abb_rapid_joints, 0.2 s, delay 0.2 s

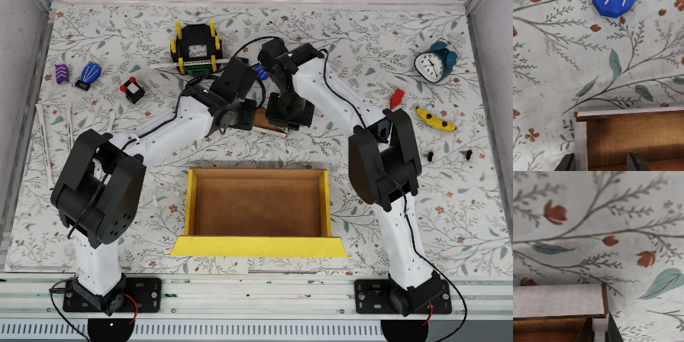R joints 31 138 116 -72 -3 43, 385 -68 16, -6 1 -100, -21 -98 1, 8. L joints -34 118 82 -28 -5 -20, 408 47 48, 43 -17 -89, -24 -97 7, 36. Camera -6 11 867, 31 -1 -95, 1 -100 1
T_ROB_R: MoveAbsJ [30.5,137.8,116.2,-71.6,-2.9,42.7], vmax, fine, tool0;
T_ROB_R: g_MoveTo 8.2;
T_ROB_L: MoveAbsJ [-34.2,117.7,82.0,-28.3,-5.3,-19.9], vmax, fine, tool0;
T_ROB_L: g_MoveTo 35.8;

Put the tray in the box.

T_ROB_R: MoveAbsJ [30.6,138.1,116.7,-72.7,-2.6,42.7], vmax, fine, tool0;
T_ROB_R: g_MoveTo 1.1;
T_ROB_L: MoveAbsJ [-33.9,115.8,82.1,-26.2,-6.6,-19.9], vmax, fine, tool0;
T_ROB_L: g_MoveTo 35.7;
